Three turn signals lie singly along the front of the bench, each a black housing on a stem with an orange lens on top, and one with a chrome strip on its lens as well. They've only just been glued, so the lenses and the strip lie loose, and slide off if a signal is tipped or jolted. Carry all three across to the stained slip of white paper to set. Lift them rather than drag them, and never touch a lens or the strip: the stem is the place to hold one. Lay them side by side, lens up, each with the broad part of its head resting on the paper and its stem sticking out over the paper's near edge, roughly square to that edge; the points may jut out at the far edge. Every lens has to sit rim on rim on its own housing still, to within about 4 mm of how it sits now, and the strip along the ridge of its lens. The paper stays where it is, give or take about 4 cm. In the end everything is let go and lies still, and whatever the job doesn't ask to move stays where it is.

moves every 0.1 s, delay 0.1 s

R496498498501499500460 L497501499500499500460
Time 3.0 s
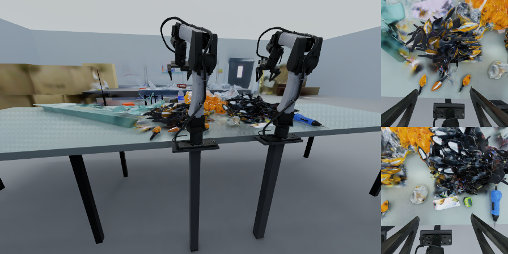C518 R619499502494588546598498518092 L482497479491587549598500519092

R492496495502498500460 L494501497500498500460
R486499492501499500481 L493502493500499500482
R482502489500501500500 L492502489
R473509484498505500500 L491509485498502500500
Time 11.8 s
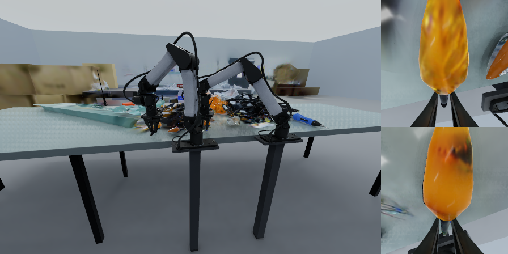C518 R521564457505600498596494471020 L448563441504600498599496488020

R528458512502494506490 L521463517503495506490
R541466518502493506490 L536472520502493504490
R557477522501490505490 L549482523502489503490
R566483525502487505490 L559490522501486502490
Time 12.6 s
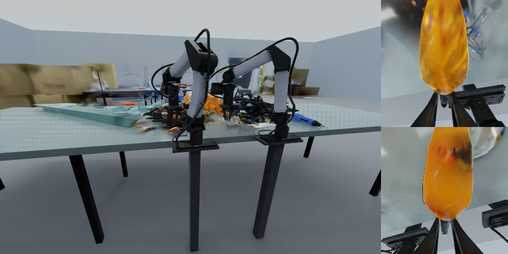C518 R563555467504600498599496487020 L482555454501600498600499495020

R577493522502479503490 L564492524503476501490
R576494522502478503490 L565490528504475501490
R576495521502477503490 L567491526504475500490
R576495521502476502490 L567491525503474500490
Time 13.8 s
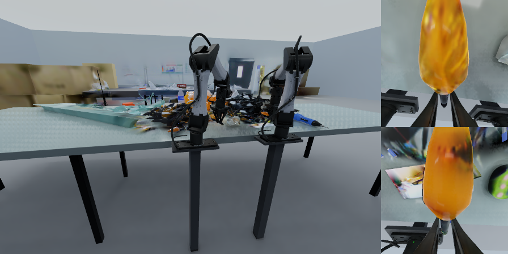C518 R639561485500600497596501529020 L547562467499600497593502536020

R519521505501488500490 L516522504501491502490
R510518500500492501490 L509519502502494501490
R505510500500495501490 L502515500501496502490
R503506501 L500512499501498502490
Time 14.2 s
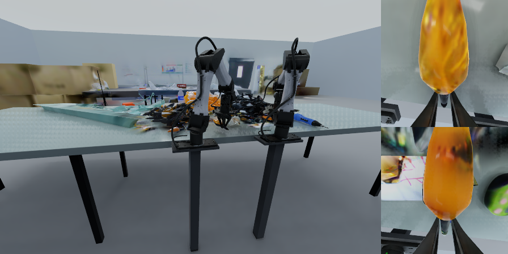C518 R644568486500600497592502539020 L551570468499600497590502543020

R502503501 L499509499
R502502502 L499507499
R502501502 L499507498
R502500502 L498507498
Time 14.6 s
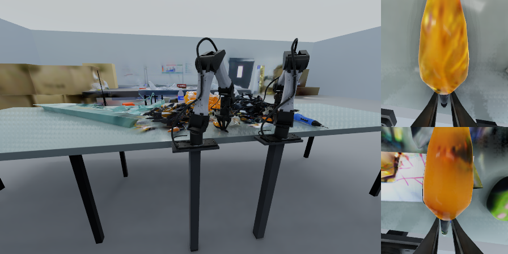C518 R644569486499600497591502540020 L551573468500600498590501544020

R502499502 L498507497
R502499502 L497507496
R502499502 L497506496
R502499502 L497506496
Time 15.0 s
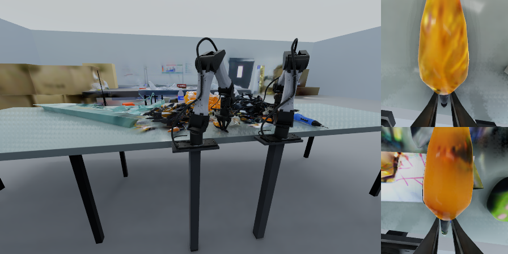C518 R644569486499600497592502540020 L551573468500600498590501544020

R502499502 L497506496
R501499502 L497506496
L497506496
L497506496
L497506496
L497506496
R500503501 L497506496
R502506502 L497506496
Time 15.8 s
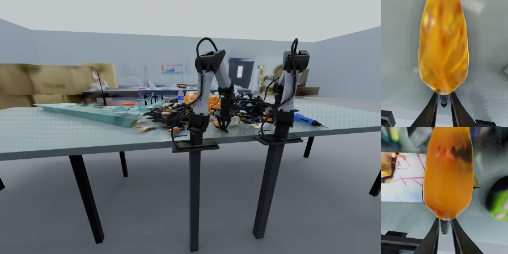C518 R645569487500600498592501540020 L551573468500600498590501544020

R501509500 L497507496
R499510497 L497506496
R498510495 L497506496
R497509495 L497506496
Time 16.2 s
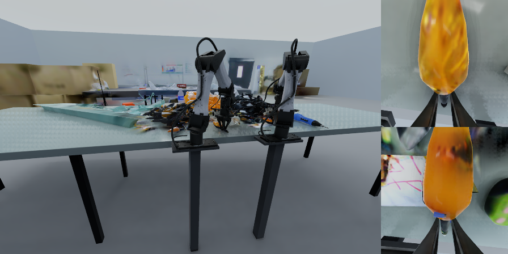C518 R645572487500600499592500539020 L551573468500600498590501544020

R498507495 L497506496
R498505496 L497506496
R498504496 L497506496
R498504496 L497506496
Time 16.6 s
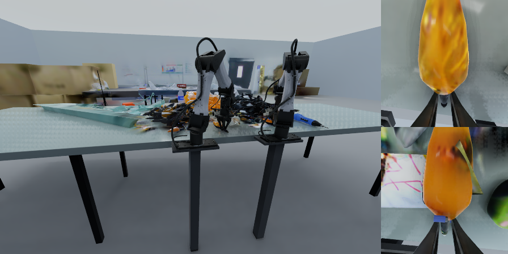C518 R645572487500600500592500539020 L551573468500600498590501544020

R498504496 L497506496
R498504496 L497506496
R498504496 L497506496
R498504496 L497506496
R499501498499500500533 L498502498500500503533
R500497500499500500533 L499497501500500503533
R500497501499500500525 L500497501500500502524
R501496502 L501495503
R503488508502500499500 L504487507503500500500
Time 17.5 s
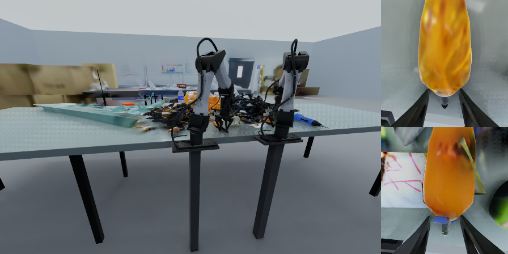C518 R645573487499600499592501539052 L551573468499600498590502544052

R505480513504500498500 L507478511505500499500
R506471515505500498500 L508469512505500499500
R506464515506500497500 L508463513506500498500
R501454512506499497500 L503453513507499498500
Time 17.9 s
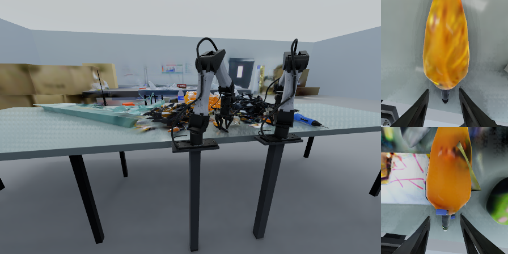C518 R645569487499600498592502539052 L551570468498600495590504544052

R497447512506498497500 L499444513507499497500
R490445511507498497500 L495441514509502497500
R483447509507498497500 L490443514510505497500
R467460499504499498500 L475456507508511499500
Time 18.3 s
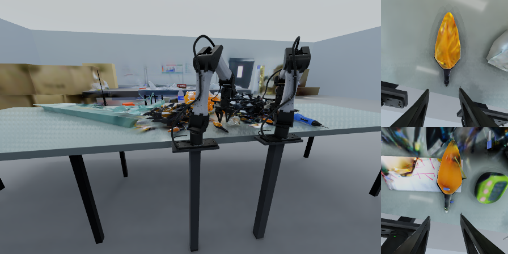C518 R642555486499600498591502542052 L549556468498600496590504543052

R455471491503501499500 L463467502507516501500
R442482487503502499500 L452478503509522501500
R435489484503504499500 L444487501510527503500
R429495479501506500500 L438492500510531504500
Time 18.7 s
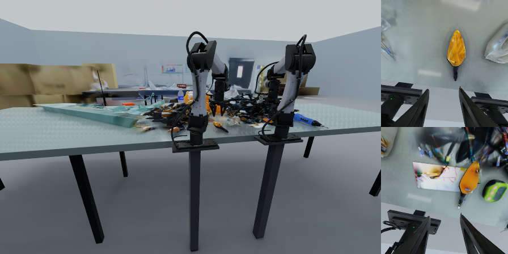C518 R624548483500600500587500549052 L536550468500600500595500530052

R428497478500508500500 L438492501511534504500
R424495482502510501500 L437492500510536505500
R421492486503511502500 L438493499510538505500
R421492484502512502500 L439494498509539504500
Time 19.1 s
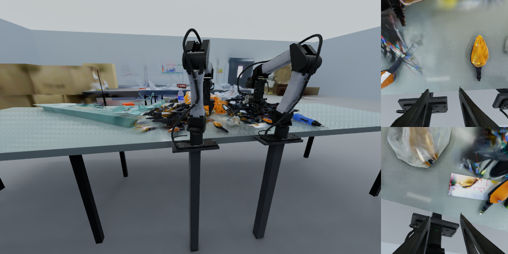C518 R598549477500600499585500552052 L516549468501600508600498504052

R420491486502512502500 L441494497508540504500
R420491486503511503500 L443492500509541503500
R421491485503511503500 L444490504509541503500
R428493486503510503500 L451492503509539502500
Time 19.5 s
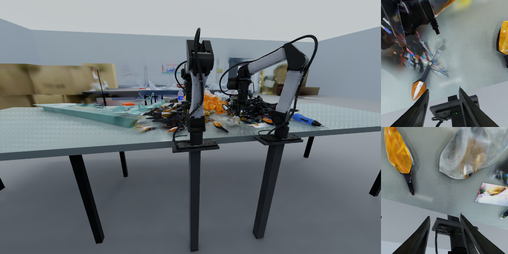C518 R573549471501600498586500551052 L495549468505599512597498475052

R435494487503509503500 L456494505508536502500
R450499491502508503500 L469502504507530501500
R460504494503506503500 L478509502506525500500
R478513496502505501500 L488514502504518500500
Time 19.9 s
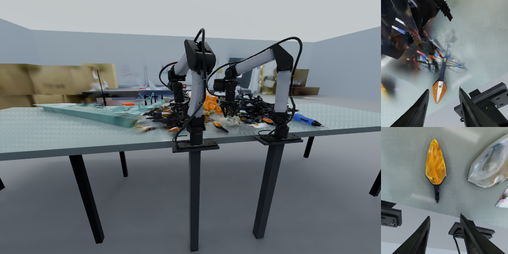C518 R556552468501600498588500547052 L484552468510598514587498451052

R489520495501504499500 L494519500502512500500
R497520496501503499500 L499519499501507499500
R501521495500502497500 L500517498501504499500
R501514499 L502512499501503500500
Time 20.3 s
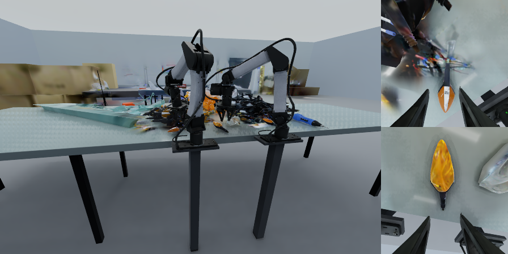C518 R554559468501600499590500545052 L482559468512598515582498443052

R501508502501503499500 L505507500500504500500
R501503502 L504502501
L502500502
L502500502
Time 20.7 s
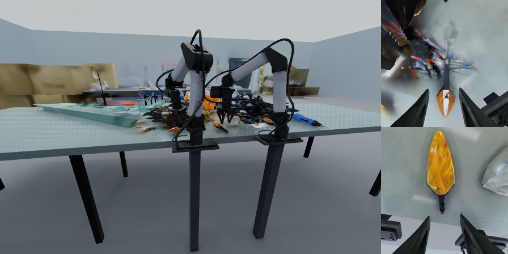C518 R554561468501600498590500544052 L483561468513598514581498442052

L502499502
L502499502
L502499501
L502499501
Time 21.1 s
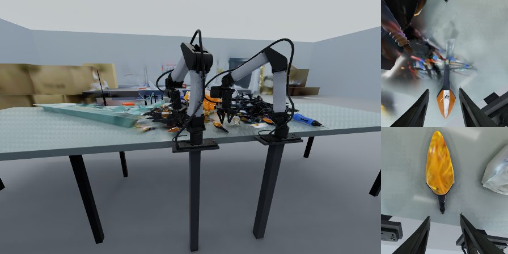C518 R554561468501600498591500542052 L483561468513598514581498442052

L502499501
L502499501
L502499501
L502499501
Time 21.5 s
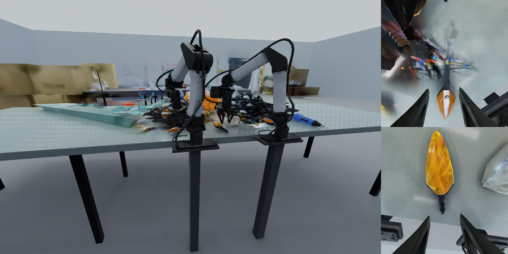C518 R554561468501600498591500542052 L483561468513598514581498441052

hold
hold
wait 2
R491497500501498502500 L501498501502500501500
R483495499502496503500 L501497501
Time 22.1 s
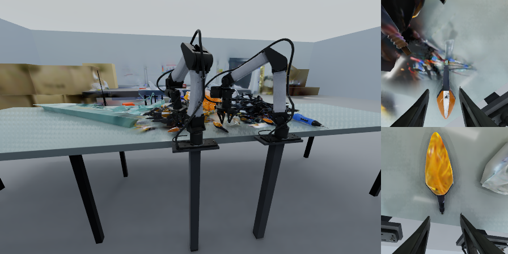C518 R554561468501600499591499542052 L483561468513598514580498440052

R486505496501496501500 L502505500
R490514495500496500500 L503512500501500500500
R496522496499497499500 L503519498
R501526496499498498500 L502522499
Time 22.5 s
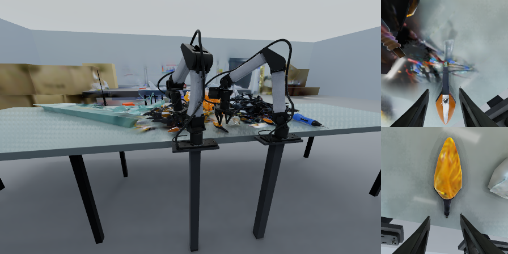C518 R549564468499600501590501544052 L484565468512598516580500439052

R504525494498498497500 L502523498
R504522494498498497500 L502521497
R505515497499499498500 L502514498
R506511500499500498500 L501509499
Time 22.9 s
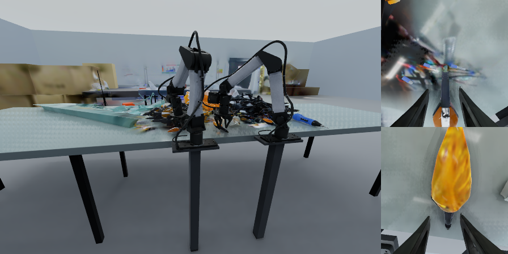C518 R550570468500600500590500544052 L484571468512598515580499439052

R506507500 L501505500
R504505500 L500503500
R504504499 L501502499
R504504499 L500502499
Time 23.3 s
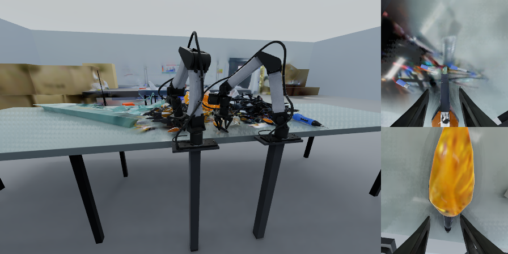C518 R550571468500600500590500544052 L484572467513598515579499439052

R504504499 L500502499
R504504499
R504504499
R504504499
R503503499
R502502500
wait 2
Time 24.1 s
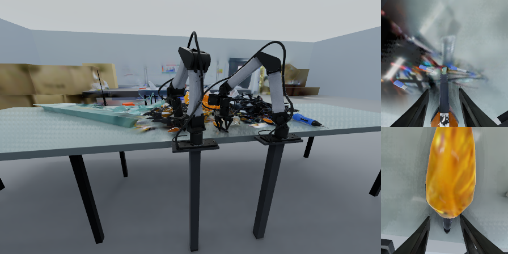C518 R551572467501600499589499545052 L485572467513598515579498439052

hold
R501500500500500500460 L500500501500500500460
R501500500500500500460 L500500501500500500460
R501500500500500500469 L500500501500500500470
R501500500500500500481 L500500500500500500481
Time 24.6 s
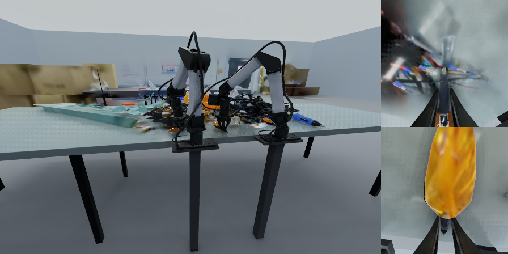C518 R551572467501600499589499545019 L485572467513598515579498439020

R501500500500500500481 L499500500500500500482
R501500500500500500481 L499500500500500500482
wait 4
R496492502500500502490 L498492505502500501490
R492483505501500504490 L495484509504500503490
R492476504501500504490 L495477509504500503490
R490469505502501505490 L494470510504500503490
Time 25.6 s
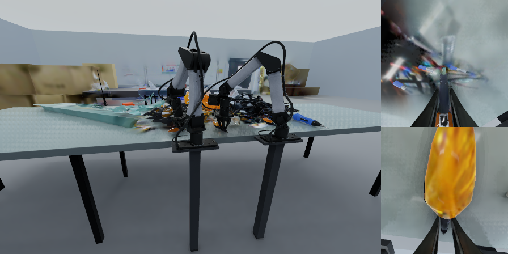C518 R552572467503600499589498545019 L485572467514598514579497439020

R488458506503501507490 L494460511505500504490
R487450508503501508490 L495454511506501504490
R496449510503501508490 L504453511507506504490
R503452513503501507490 L512454512507510504490
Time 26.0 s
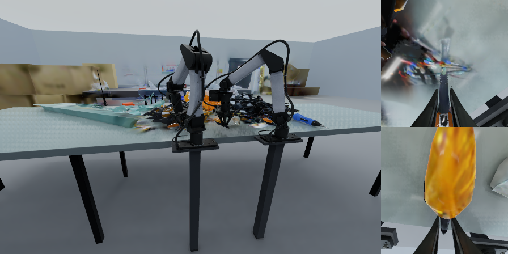C518 R553563467503600498589498545019 L486562467514598513579496439020

R524463515502501505490 L528461511507519504490
R538472516502500504490 L539466512507525504490
R555482518502500503490 L554479506505533502490
R565490517 L563489502503538501490
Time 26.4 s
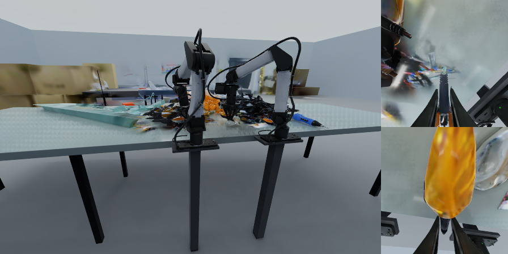C518 R566555472501600499591499541019 L499555468517598509560497420020

R569493518501497502490 L569490507504541501490
R571493517501496502490 L572489512505542501490
R572493515502494502490 L573489513505543500490
R572494513502493502490 L574489512504543499490
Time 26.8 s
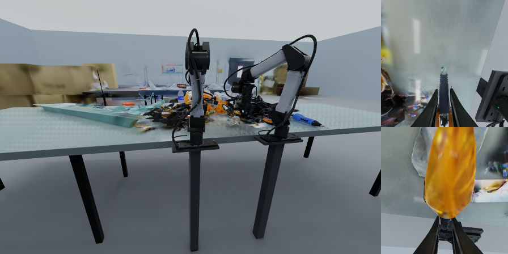C518 R593555478501600499594499535019 L524555468519598500515498401020

R571497511502492501490 L573493510504542499490
R570501510503491501490 L573497509505542499490
R563511506501490501490 L567505509505538498490
R556519505500489501490 L560511509504535498490
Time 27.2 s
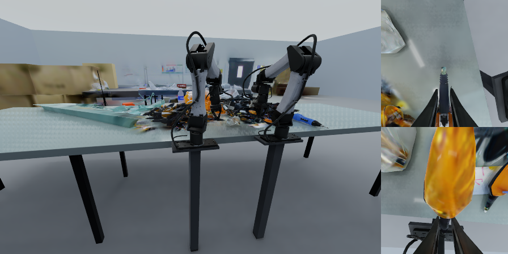C518 R618557480501600500595500531019 L548557468518598491469497405020

R541524503500489501490 L546516508504527498490
R530527501499490501490 L536519508504521498490
R515523499499492501490 L519520503502514499490
R507520500500494501490 L509521499500509500490
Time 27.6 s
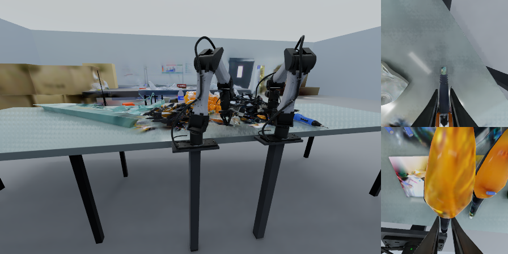C518 R631566480501600499593500536019 L560566468516598487447498416020

R501515501500496501490 L503516498500505500490
R500511501 L500514496500503500490
R499507502 L500510496
R499506502 L500508497
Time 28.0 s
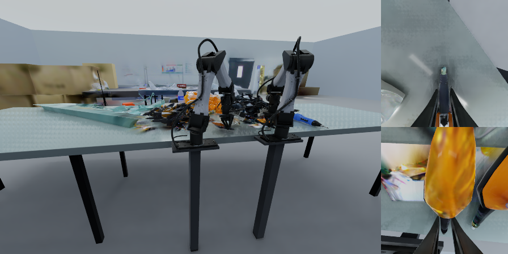C518 R632571479501600498592500540019 L561571468516598487444499417020

R499505501 L500508496
R498505499 L499508495
R498505499 L498507495
R498504499 L498506495
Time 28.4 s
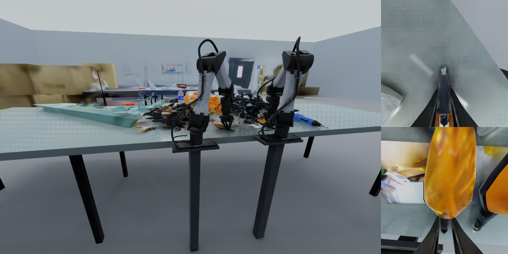C518 R632572479501600499592499540019 L561572468516598488444499417020

R498504499 L498506495
R498504499 L498506495
R498504499 L498506495
R498504499 L498506495
R498504499 L499506495
R498504499 L498506495
R499500500500500501533 L499502497499502501534
R500497500500500501533 L499497500499502501534
R500497501500500502525 L500497500499501501524
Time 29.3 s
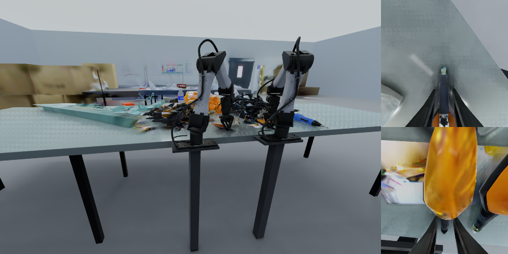C518 R632573479501600499592499540051 L561573468516598488444499417052

R500496502 L501496502
R500488508503500501500 L505487508503501498500
R500481513505500500500 L508478512504501497500
R500471514506500500500 L508469512505501497500
